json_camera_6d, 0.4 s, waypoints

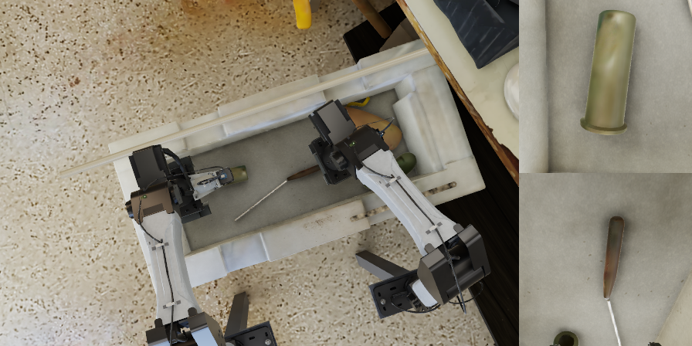R 145 -26 1054, -14 9 99, 45 89 -2, 47. L -139 29 1046, 25 -11 96, 35 94 2, 83. Camera 1313, 0 -5 -100
{"right": {"position": [0.145, -0.026, 1.054], "rotation": [0.882, -0.439, 0.171, 0.449, 0.893, -0.019], "gripper": 0.047}, "left": {"position": [-0.139, 0.029, 1.046], "rotation": [0.903, -0.329, -0.275, 0.347, 0.938, 0.019], "gripper": 0.083}}

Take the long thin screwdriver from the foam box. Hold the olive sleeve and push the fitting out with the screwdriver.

{"right": {"position": [0.138, -0.021, 1.070], "rotation": [0.922, -0.338, 0.190, 0.356, 0.932, -0.071], "gripper": 0.047}, "left": {"position": [-0.126, 0.025, 1.059], "rotation": [0.923, -0.199, -0.328, 0.223, 0.974, 0.034], "gripper": 0.078}}
